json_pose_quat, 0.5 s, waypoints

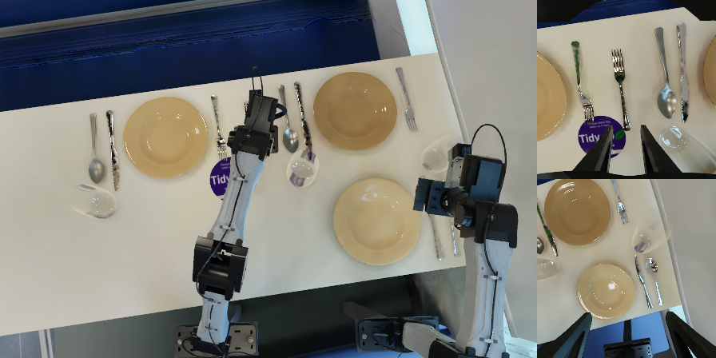R 324 -285 224, 32 -6 -95, -17 -99 0, 92. L 496 113 100, 32 0 -95, 0 -100 0, 38. Camera 188 97 1196, 18 -1 -98, -3 -100 0
{"right": {"position": [0.324, -0.285, 0.224], "rotation": [0.016, 0.983, -0.083, 0.163], "gripper": 0.092}, "left": {"position": [0.496, 0.113, 0.100], "rotation": [0.001, 0.987, 0.000, 0.163], "gripper": 0.038}}

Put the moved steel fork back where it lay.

{"left": {"position": [0.510, 0.127, 0.101], "rotation": [-0.012, 0.984, 0.055, 0.166], "gripper": 0.036}}
